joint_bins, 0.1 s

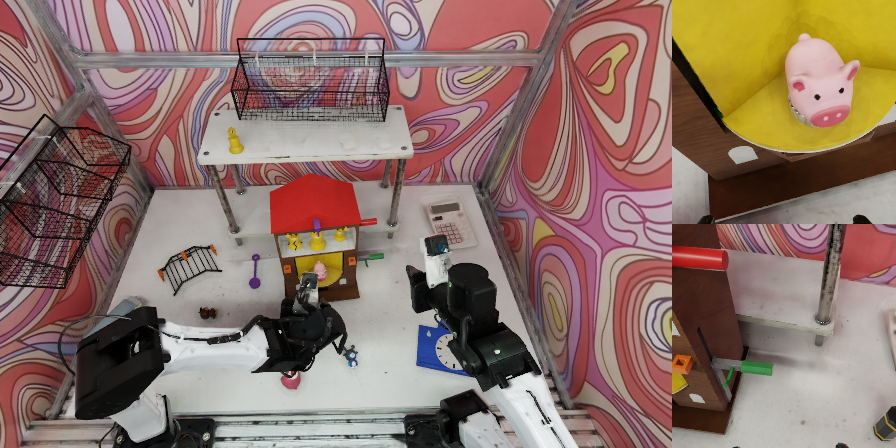R joints 18 37 40 -29 2 0, 259 -232 253, 88 23 -42, 26 -96 1, 35. L joints -68 98 52 -8 -50 -40, 263 6 105, 85 -4 -52, -10 -99 -10, 56. Camera -123 -58 873, 63 -1 -78, -2 -100 -1

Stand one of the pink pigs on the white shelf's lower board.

128 128 128 128 128 128 106 127 131 129 133 126 130 167
